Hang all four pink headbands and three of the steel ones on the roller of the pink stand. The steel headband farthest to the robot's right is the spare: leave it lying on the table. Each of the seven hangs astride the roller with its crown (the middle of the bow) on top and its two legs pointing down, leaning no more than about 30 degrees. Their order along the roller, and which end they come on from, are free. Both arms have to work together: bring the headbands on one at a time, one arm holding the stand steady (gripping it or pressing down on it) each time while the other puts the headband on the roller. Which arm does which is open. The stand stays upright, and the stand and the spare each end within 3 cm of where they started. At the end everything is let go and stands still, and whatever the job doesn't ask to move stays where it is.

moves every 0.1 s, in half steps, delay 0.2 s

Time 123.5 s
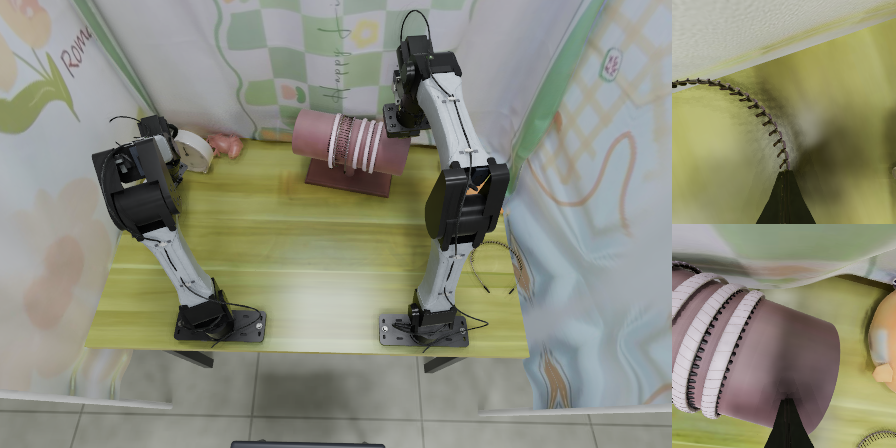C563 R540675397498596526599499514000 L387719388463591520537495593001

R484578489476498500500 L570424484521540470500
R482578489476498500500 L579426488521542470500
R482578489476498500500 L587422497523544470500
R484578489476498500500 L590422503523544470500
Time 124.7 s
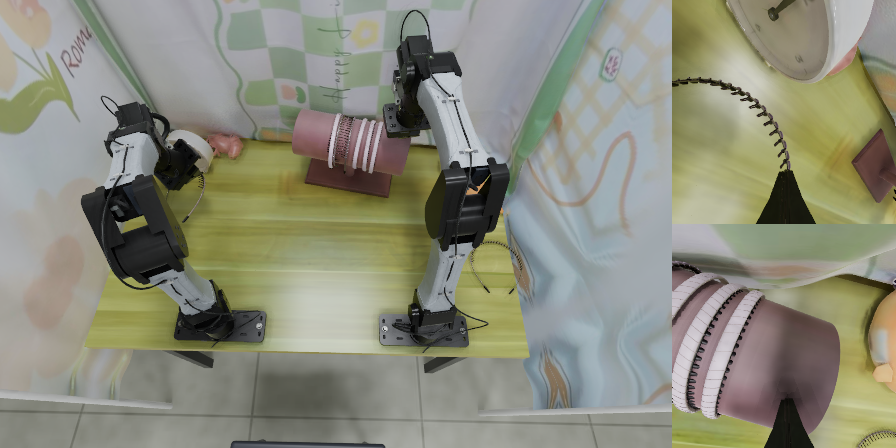C563 R540675397498596526599499514000 L422695387526587542567452557001

R484578489476498500500 L581414525531534482500
R482578489476498500500 L575420522528530485500
R484578489476498500500 L579422521528532483500
R484578489476498500500 L583420524530534483500
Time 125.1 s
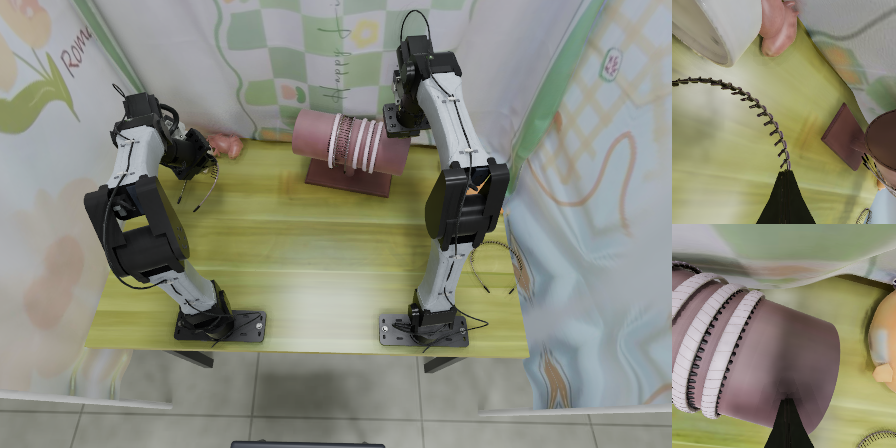C563 R540675397498596526599499514000 L432689391540580545569442542001

R484578489476498500500 L570432520526530485500
R482578489476498500500 L575436522526532483500
R484578489476498500500 L579438525527534479500
R484578489476498500500 L567446521524530484500
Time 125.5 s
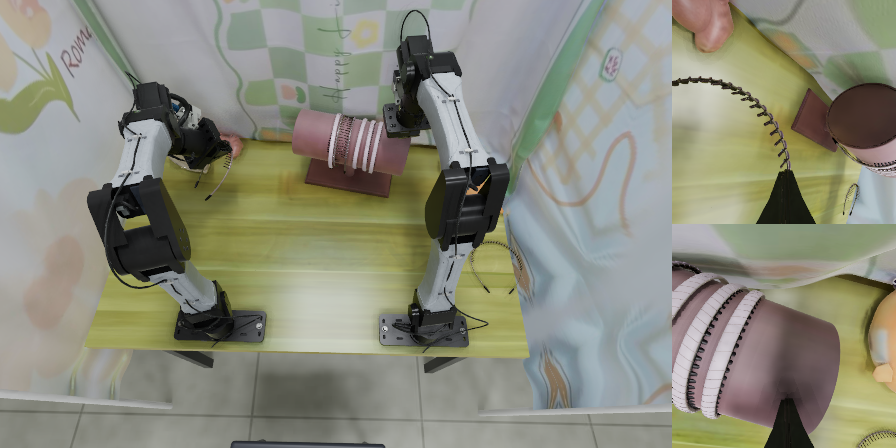C563 R540675397498596526599499514000 L442682394552572545569433527001

R484578489476498500500 L568442521527532481500
R482578489476498500500 L573438524531534480500
R484578489476498500500 L584434528535540478500
R484578489476498500500 L588434526536542475500
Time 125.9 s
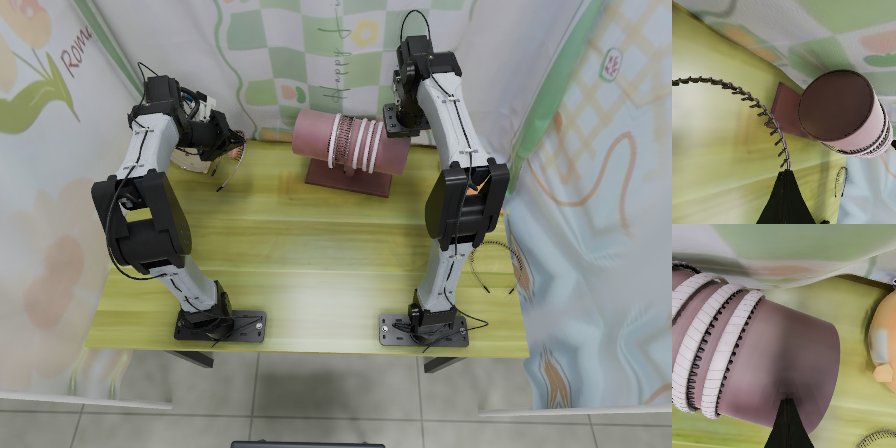C563 R540675397498596526599499514000 L451678398564564543566426511001

R482578489476498500500 L583436522536542474500
R484578489476498500500 L580438517536542472500
R484578489476498500500 L573440514538542471500
R482578489476498500500 L571442512540542471500
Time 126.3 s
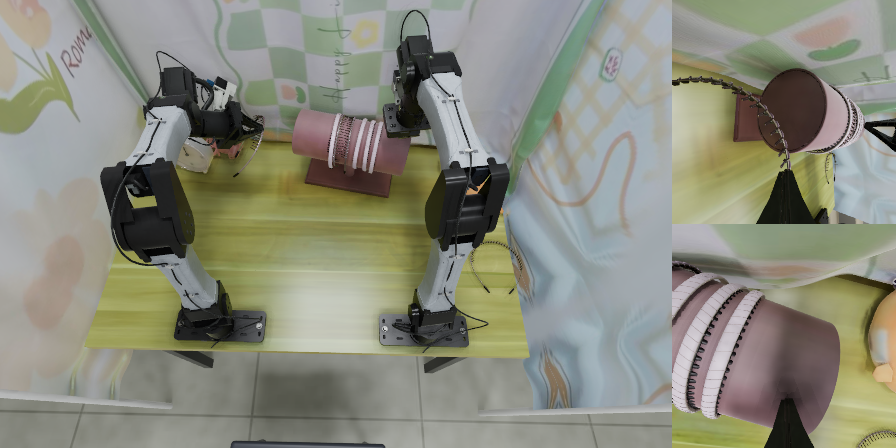C563 R540675397498596526599499514000 L462674403578550538557419489001

R482578489476498500500 L564446507540542471500
R484578489476498500500 L560448504540542471500
R484578489476498500500 L555452499538540471500
R482578489476498500500 L552454497540538471500
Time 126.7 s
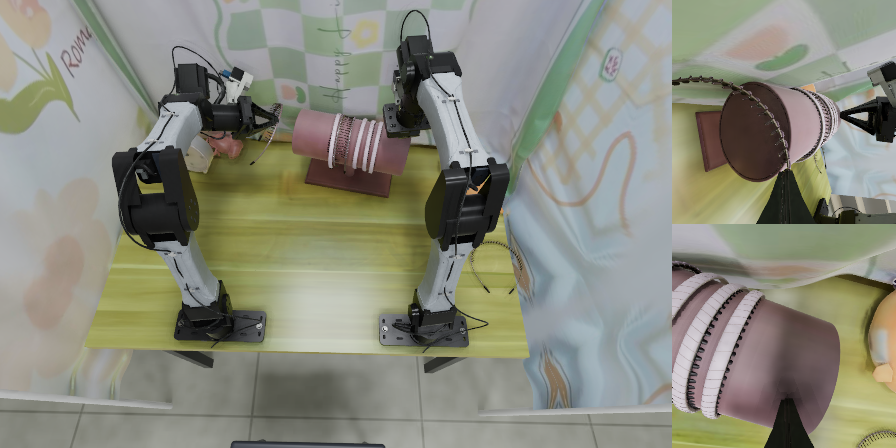C563 R540675397498596526599499514000 L470672407589534529543415468001

R482578489476498500500 L555462489532532476500
R484578489476498500500 L554468483525524479500
R484578489476498500500 L547476478516518485500
R482580489476498500500 L539492469498512488500
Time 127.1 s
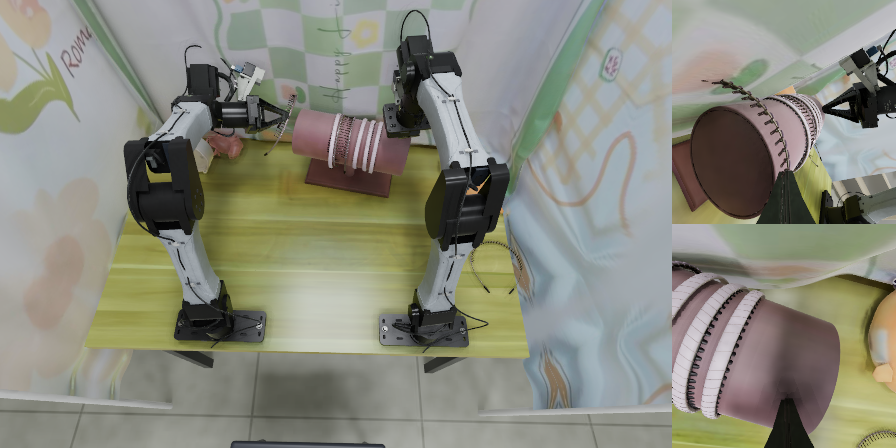C563 R540675397498596526599499514000 L477669410596520521529421446001

R482580489476498500500 L534494472493508493500
R484578489476498500500 L530492473493508495500
R484578489476498500500 L528488475497506494500
R484578489476498500500 L527490477499506496500
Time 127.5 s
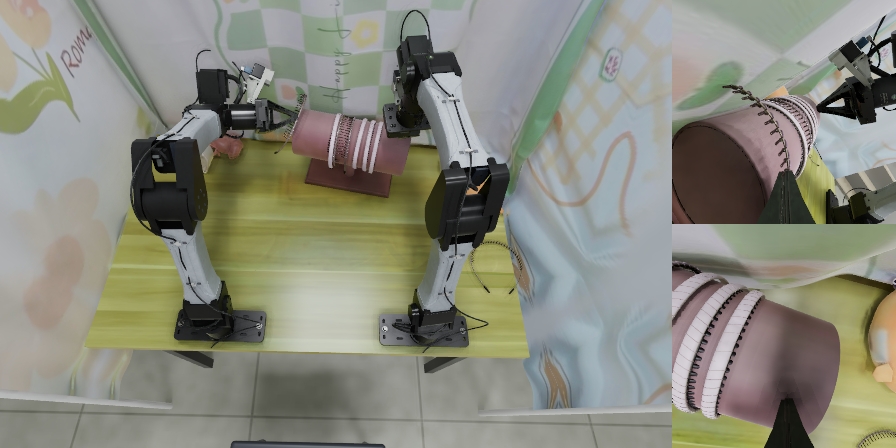C563 R540675397498596526599499514000 L481672408597517518524420446001

R484578489476498500500 L526492475495504497500
R482578489476498500500 L525488478
R484578489476498500500 L519486481
R484578489476498500500 L513480482
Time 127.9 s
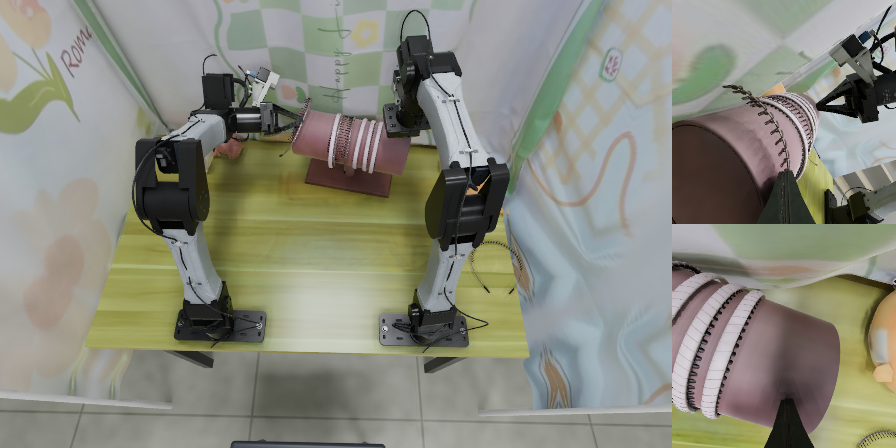C563 R540675397498596526599499514000 L484674407597516517523420445001

R482578489476496500500 L511480484
R484578489476498500500 L511480484
R484578489476498500500 L511480484
R482578489476498500500 L510480486
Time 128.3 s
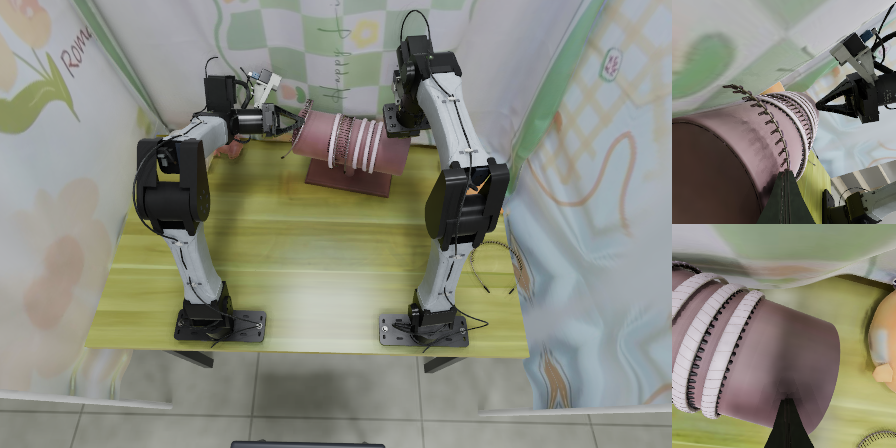C563 R540675397498596526599499514000 L484674407597516517522419446001

R482578489476498500500 L505478491
R484578489476498500500 L501478494
R484578489476498500500 L499486496
R484578489476498500500 L500496498
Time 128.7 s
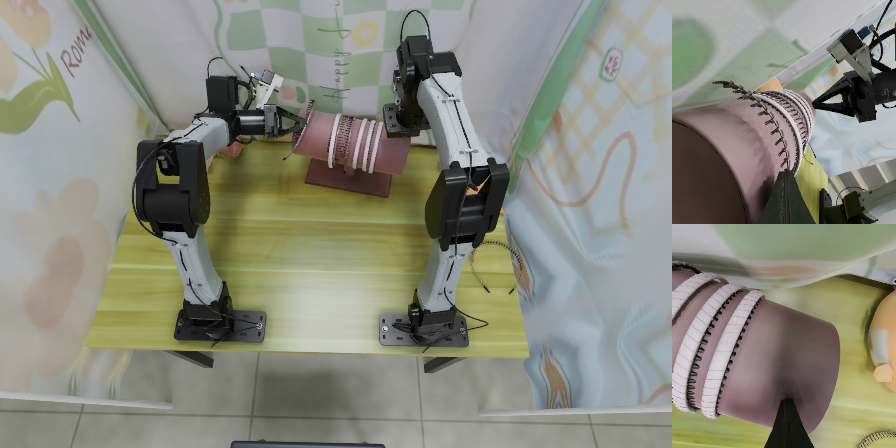C563 R540675397498596526599499514000 L486672405597516516522419446001

R482578489476498500500
R484578489476498500500
R482578489476498500500
R482580489476498500500
R484580489476498500500 L512502500495500497500
R484578489476498500500 L524500500491500493500
R484578489476498500500 L530502497480500487500
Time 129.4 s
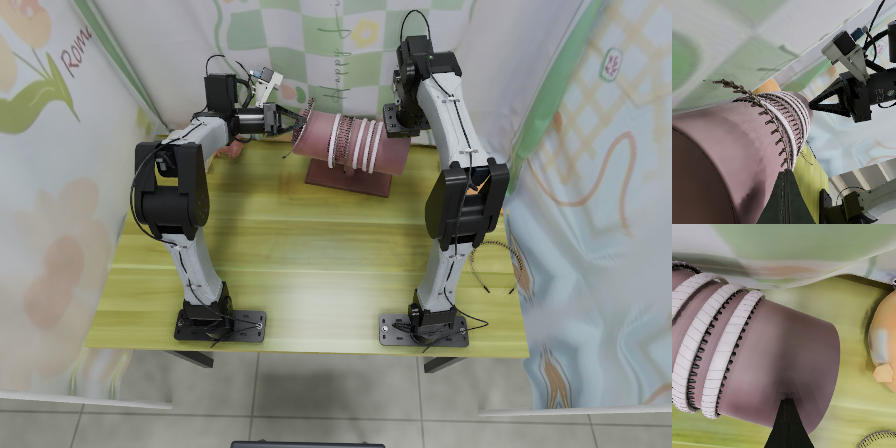C563 R540675397498596526599499514000 L486671405597515517522420444001

R484578489476498500500 L528506499471500483500
R484578489476498500500 L523512502458498483500
R484578489476498500500 L525520504449498484500
R484578489476498500500 L517530505454498490500
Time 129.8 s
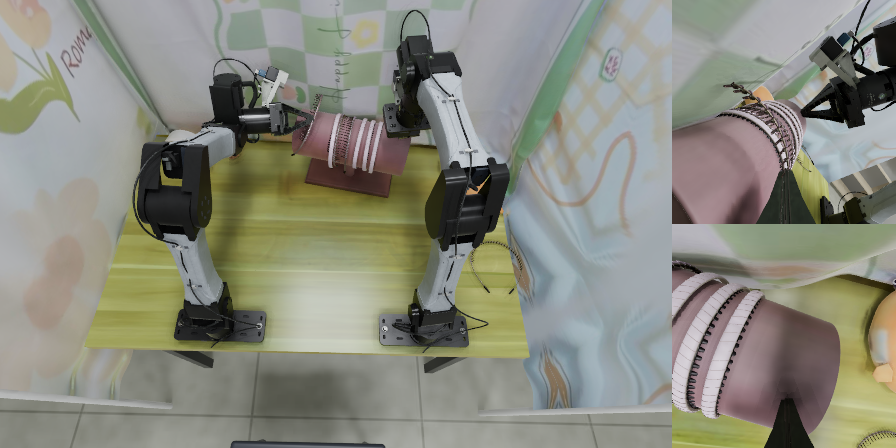C563 R540675397498596526599499514000 L491668405598507516515420442001

R484580489476498500500 L510540509459498495500
R484578489476498500500 L502540512471498499515
R484580489476498500500 L500534514482498499515
R484578489476498500500 L500534512486498500510
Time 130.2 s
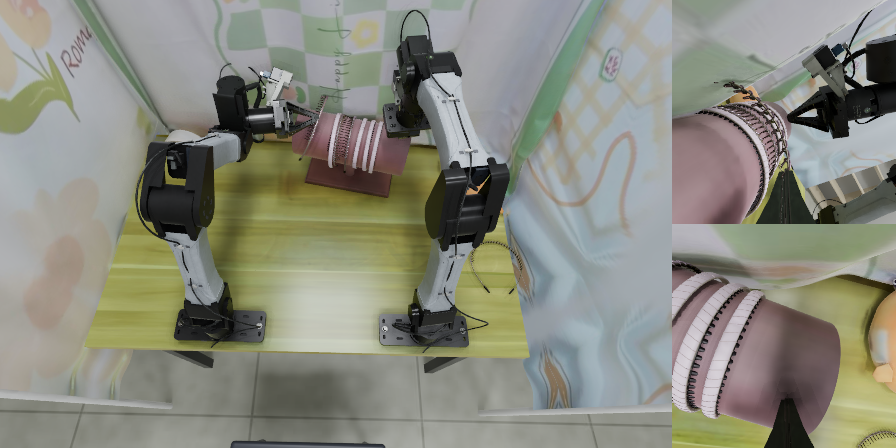C563 R540675397498596526599499514000 L493667404599505515511412454005

R484578489476498500500 L500532512488498500500
R484578489476498500500 L500526510492498501500
R484578489476498500500 L499514506
R484578489476498500500 L501504504503494516508
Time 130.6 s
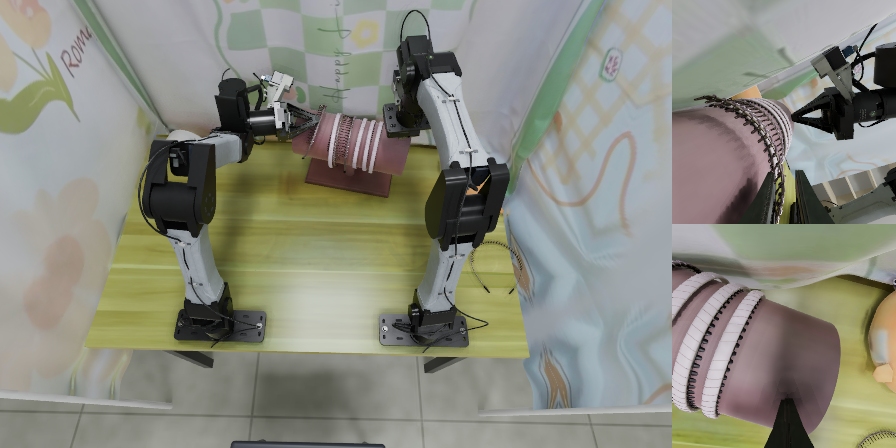C563 R540675397498596526599499514000 L493671405599505515511409459015

R484578489476498500500 L504502501507490531508
R484578489476498500500 L506498501524488543505
R484578489476498500500 L507496507539490548500
R484578489476498500500 L506492513545490551500
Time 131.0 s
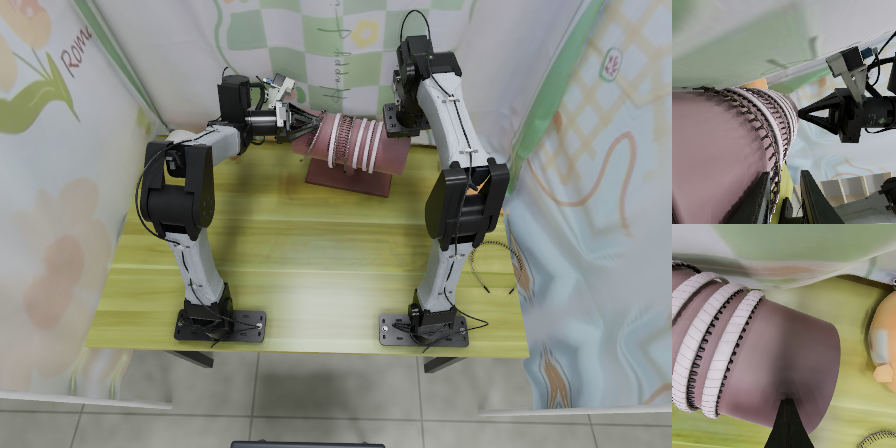C563 R540675397498596526599499514000 L493672404597518515522407470022

R484580489476498500500 L503488518548488555500
R484578489476498500500 L501486520544486557500
R484578489476498500500 L497486521541486560500
R484578489476498500500 L494484521536486559500
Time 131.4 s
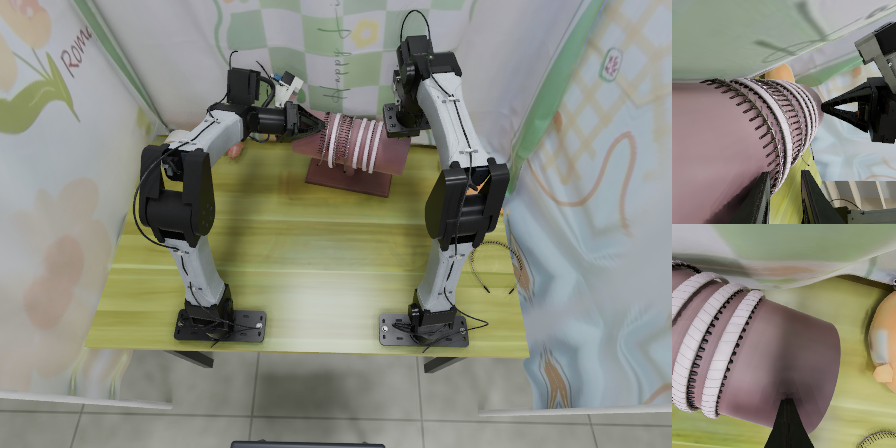C563 R540675397498596526599499514000 L496673402590538519543418462023

R484578489476498500500 L489482520536484557500
R484578489476498500500 L479482522533486549500
R484580489476498500500 L470480523527488540500
R484578489476498500500 L454478526523490528500
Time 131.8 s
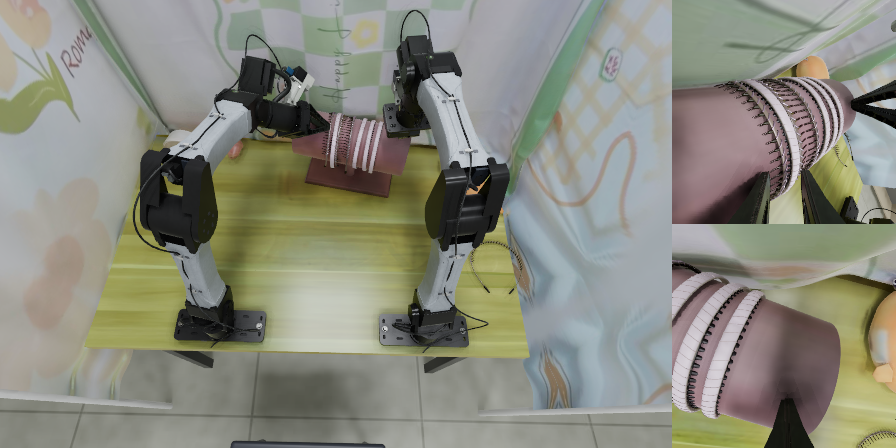C563 R540675397498596526599499514000 L497673402577557527563435457023

R484578489476498500500 L446476528519492519500
R484580489476498500500 L445444520517494513500
R484578489476498500500 L445412513516494509500
R484578489476498500500 L466414512519498505500
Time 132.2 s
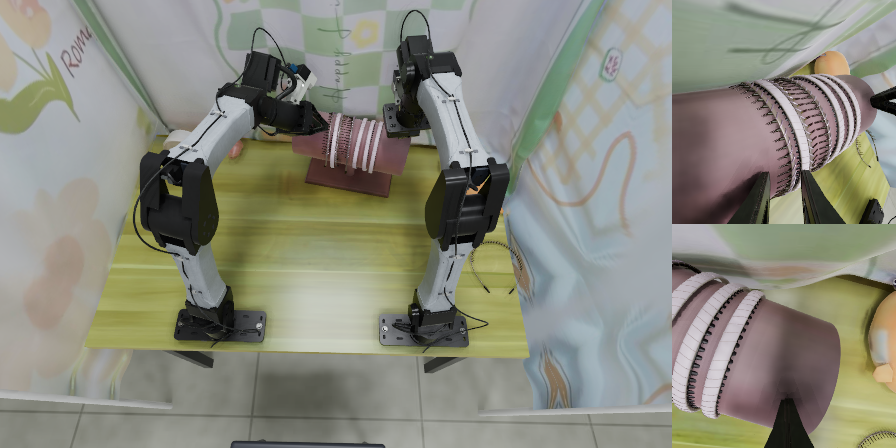C563 R540675397498596526599499514000 L493674403570565530571444458023

R484578489476498500500 L486430511520502501500
R484578489476498500500 L490456504514502500500
R484578489476498500500 L490460502514502500500
R484578489476498500500 L490458504514502500500
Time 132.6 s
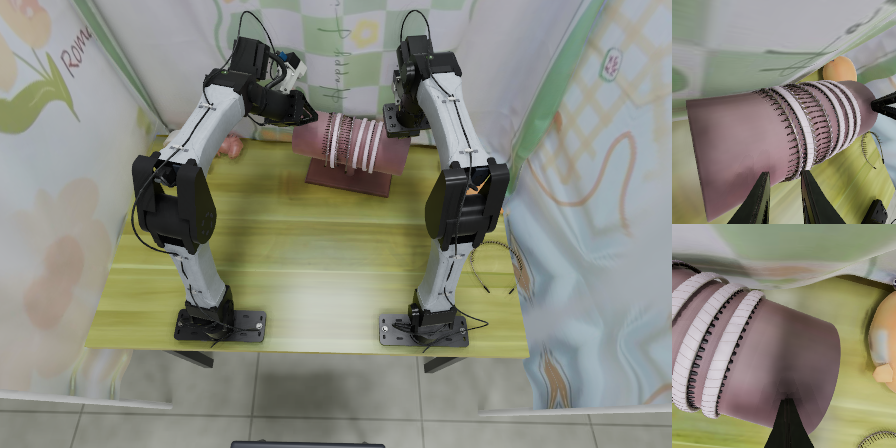C563 R540675397498596526599499514000 L490668404568566532573446457023

R484578489476498500500 L490458504514502500500
R484578489476498500500 L492462501512500500500
R484578489476498500500 L494472499508500499500
R484578489476498500500 L497480496
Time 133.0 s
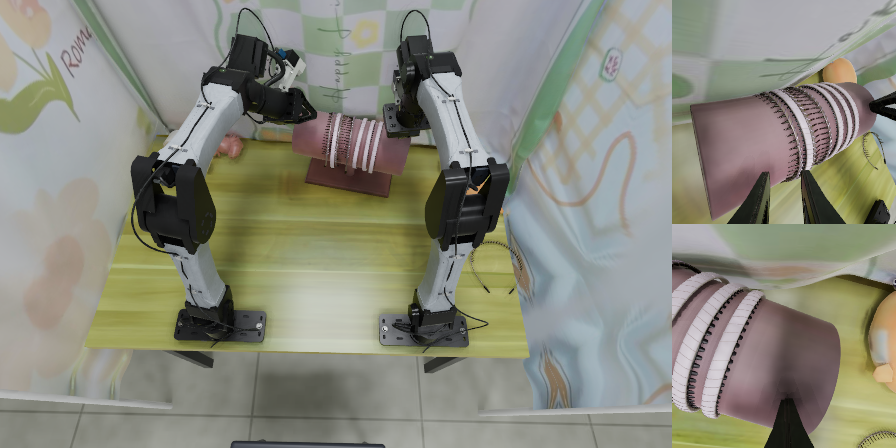C563 R540675397498596526599499514000 L489665405568565534573448455023

R484578489476498500500 L498488498
R484578489476498500500
R484580489476498500500
R484578489476498500500
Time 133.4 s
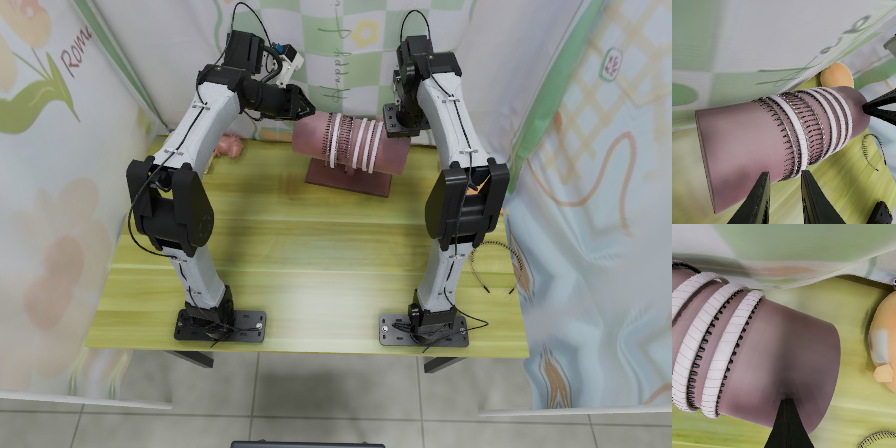C563 R540675397498596526599499514000 L488663405568564536573449454023

R486556490482498501500 L482486481504500499537
R488534492490498500500 L463472464508500499537
R488530492490498502500 L465474461508502499517
R491510493498498500500 L465480451506504497500
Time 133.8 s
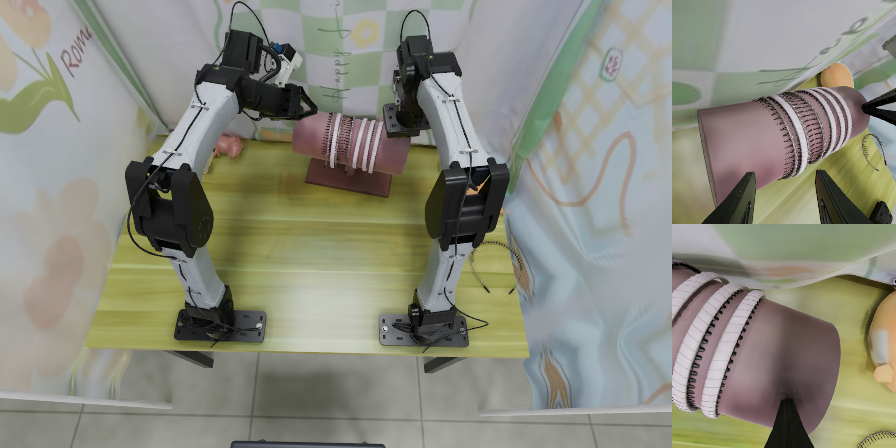C563 R540675397498596526599499514000 L485660404568563539573450453060

R493486497504498501500 L465494447502504498500
R493484495 L470508456
R496460499513500502500 L487512474
R498440502519500503500 L502522486495506497500
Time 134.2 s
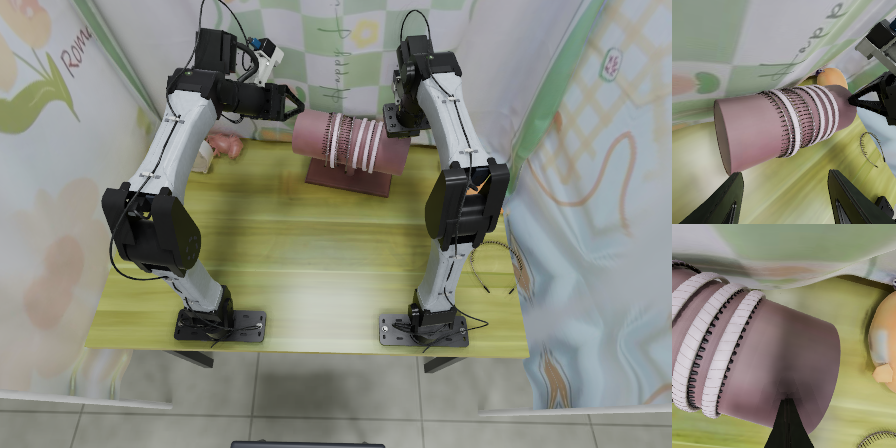C563 R540674397498596527599499514000 L478652397567559544573453451060

R507436481521500503540 L505534491491504497500
R514446463517500503540 L503534493489504498500
R520466452513500502540 L503528495492502499500
R515494467504500501521 L503526495494502499500
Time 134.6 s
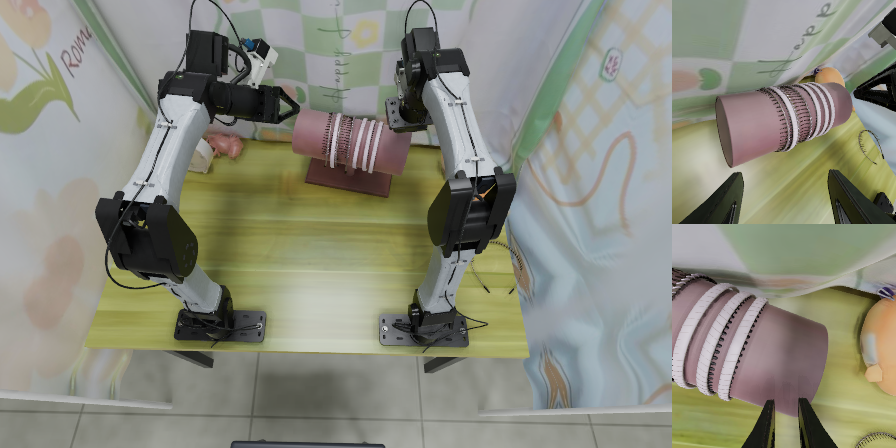C563 R541664395496593537599498514039 L478652395568559543572453450060

R508510474498498502511 L503524495494502499500
R506516477 L504514499
R508514474 L502504502
R506508477498498502500 L502504502
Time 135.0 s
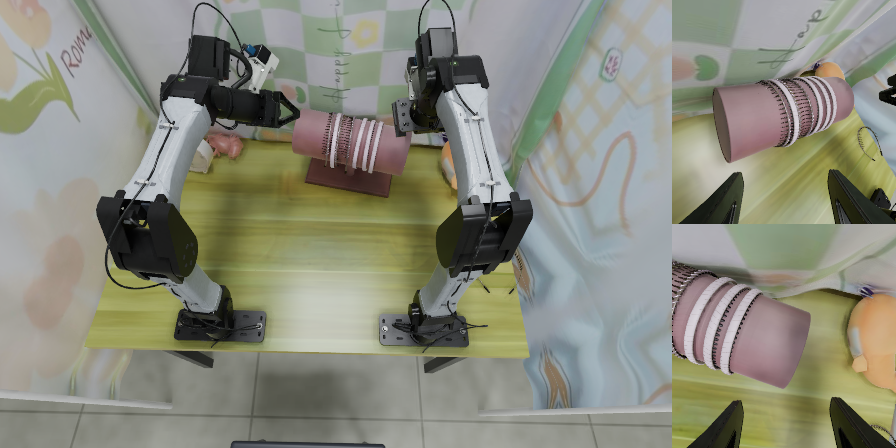C563 R544661390496591540599498514060 L478654394569560541572451450060

R502508477 L502504502
R503510479498498502500 L500504502
R503512481
R503512481
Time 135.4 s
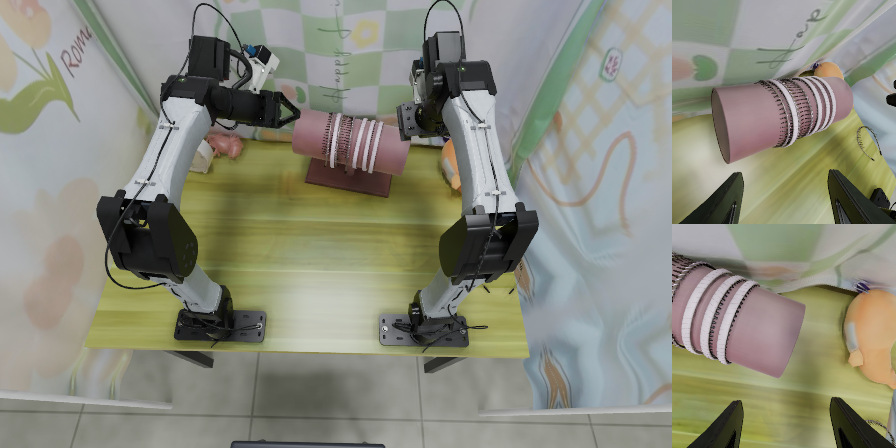C563 R545659387496591542599498514060 L478654394569559541572451450060

R502514486
R498516488
R497520492
R497522492
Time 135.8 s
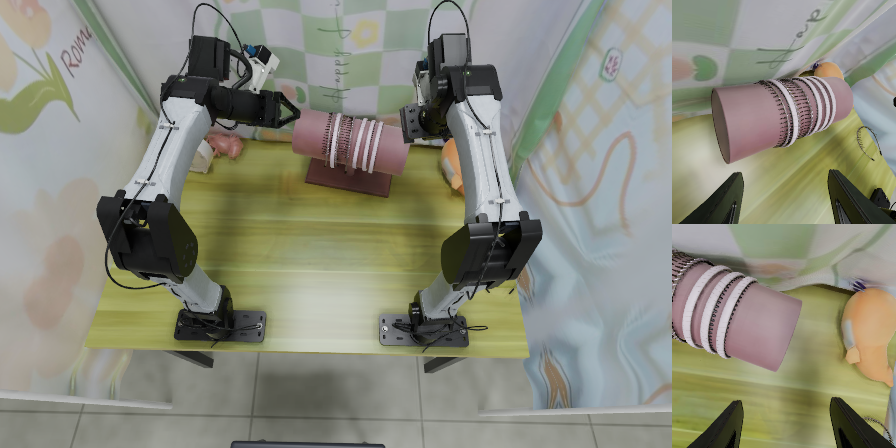C563 R546657385496590543599498514060 L478654394569559541572451450060

R497522492494500503500
R497522492
R495514497
R496506501
